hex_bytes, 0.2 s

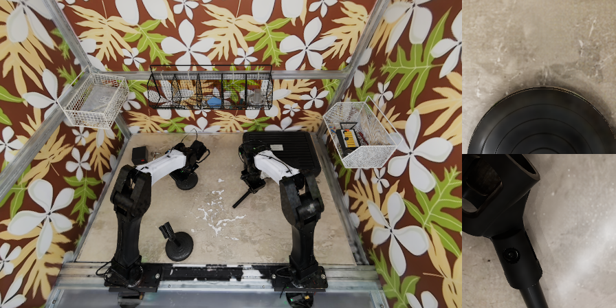R 81 821 446, -3 100 -1, 49 0 -87, 49. L -248 824 528, -37 89 28, 61 0 79, 79. Camera 889, -1 79 62, 100 2 0

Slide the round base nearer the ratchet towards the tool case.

7C27FF8B37FF8047F67EE8C57CD8E784D7FD7781DE
